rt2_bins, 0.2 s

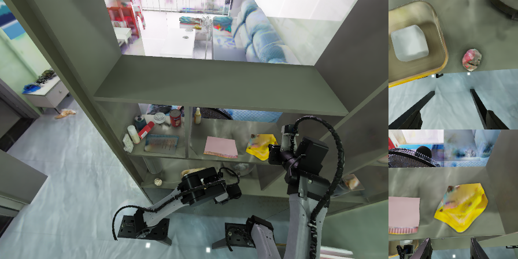R 271 -284 603, 83 -5 -56, -5 -100 3, 41. L 231 -107 156, 47 3 -88, -7 -100 -7, 67. Camera -81 31 1127, 62 1 -79, 6 -100 3

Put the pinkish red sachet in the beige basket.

0 128 128 128 128 128 128 144 132 121 117 125 119 132 73
